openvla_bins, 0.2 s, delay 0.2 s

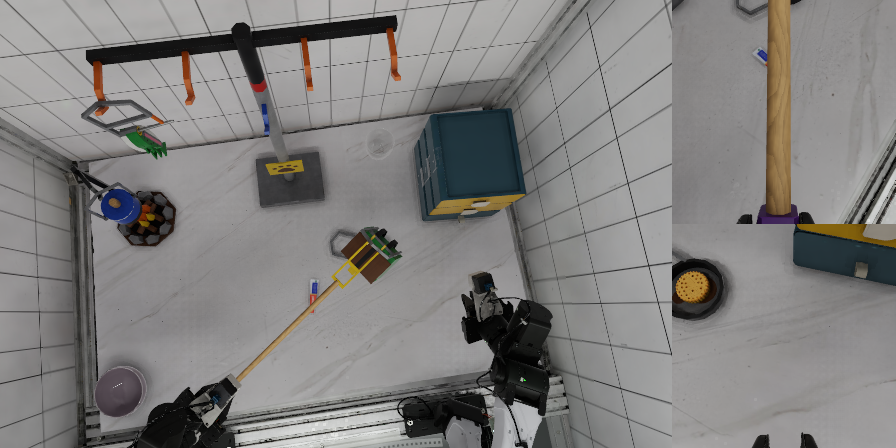R 286 159 960, -21 -44 87, 95 -30 7, 17. L -206 317 864, 48 -33 82, 69 71 -12, 20. Camera 1164, 0 -19 -98

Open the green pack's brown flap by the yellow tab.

128 128 128 128 128 128 46 121 132 145 128 131 137 25
